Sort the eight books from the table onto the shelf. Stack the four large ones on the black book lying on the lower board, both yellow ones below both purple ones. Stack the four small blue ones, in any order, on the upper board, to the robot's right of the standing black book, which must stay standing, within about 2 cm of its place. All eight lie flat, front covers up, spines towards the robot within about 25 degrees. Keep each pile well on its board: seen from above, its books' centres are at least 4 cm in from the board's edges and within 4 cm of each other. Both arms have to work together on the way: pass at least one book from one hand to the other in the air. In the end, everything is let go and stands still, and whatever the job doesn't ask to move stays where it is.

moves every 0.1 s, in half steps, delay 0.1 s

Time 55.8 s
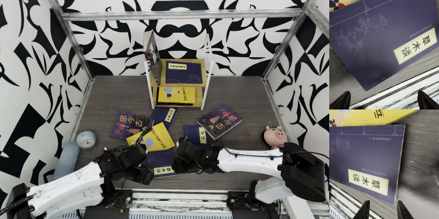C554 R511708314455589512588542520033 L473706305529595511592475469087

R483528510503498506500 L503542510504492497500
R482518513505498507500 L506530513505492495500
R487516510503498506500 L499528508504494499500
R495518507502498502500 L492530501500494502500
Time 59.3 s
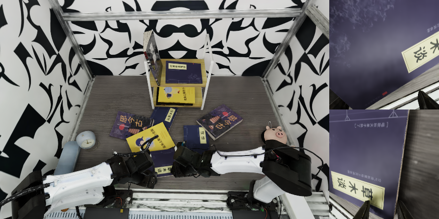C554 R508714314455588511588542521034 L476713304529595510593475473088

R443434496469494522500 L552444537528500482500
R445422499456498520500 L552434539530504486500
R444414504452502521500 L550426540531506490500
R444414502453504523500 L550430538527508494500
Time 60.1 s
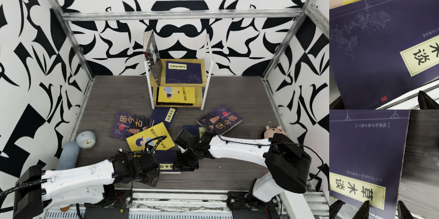C554 R510705313458588479591541491034 L478704309520595523593489464088

R447418511454514531500 L547448536525510503500
R449420513454514533500 L548452538522508501500
R454422516454516535500 L550452538522506501500
R456426518457514536500 L552456537522504499500
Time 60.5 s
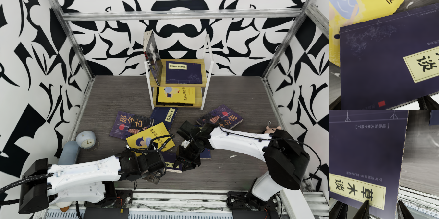C554 R512699313454581463588538472034 L480700313511594531593501462088

R458428520457514536500 L551456535522502497500
R459430522457510536500 L549458536523500493500
R462430519455510537500 L550456538524498487500
R463434521455506537500 L544454540532492483494
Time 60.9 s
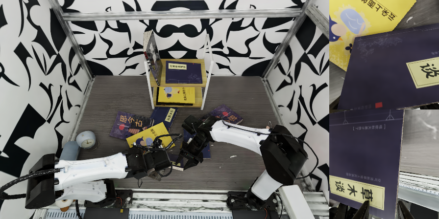C554 R513695314448570452584531455034 L481696317506592539592510462088

R467438523455506537500 L538452541538488481494
R465450521468502533500 L531462532544492480491
R466458517484502529500 L525472523546498482494
R467464513493500525500 L521480519535510491504
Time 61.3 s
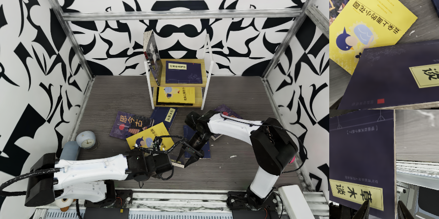C554 R514694315444559442581524447034 L481693319505585553592516465080

R469468512497500523500 L515486518521520503500
R475472511499500520500 L511488521512526514507
R481476511498500516500 L500492518507534523500
R495478505498498514500 L499490520506538529500
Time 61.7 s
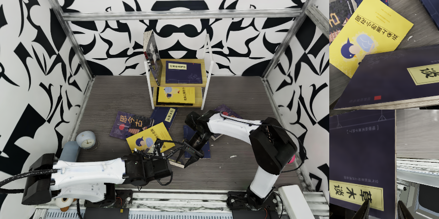C554 R513693315443558442581525446034 L482692321507582557587523456088

R510482499495498511500 L495488521505540534500
R537474491495496509500 L501486520503542534500
R564468479495496505500 L505482520503542536500
R565468475492496503500 L504486518504534530500
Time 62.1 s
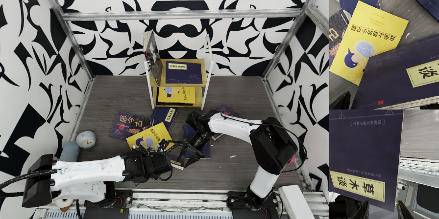C554 R517692315442557441581528448034 L483691323508582556573534441088

R573466470492496503500 L506492513504534530489
R577468471494496501500 L505496509504534530489
R575472469494496501500 L507494509504530530493
R569472476494498499500 L509494509504532530487
